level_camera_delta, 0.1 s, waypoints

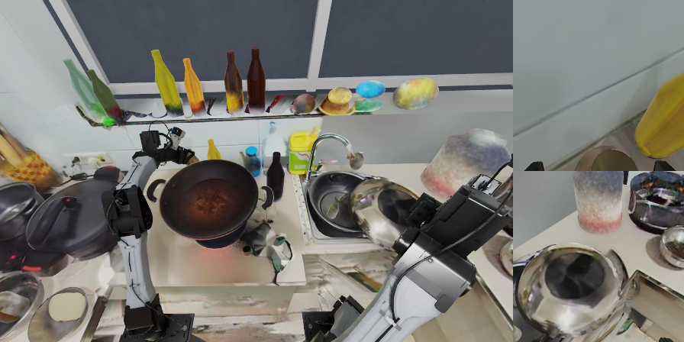R 403 413 252, 69 43 58, 64 -1 -77, 69. L -338 638 742, 44 51 74, 87 -1 -50, 68. Camera 812, -2 72 69, 100 3 0

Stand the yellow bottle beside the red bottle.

R500500500500498500501 L508502505498499500499
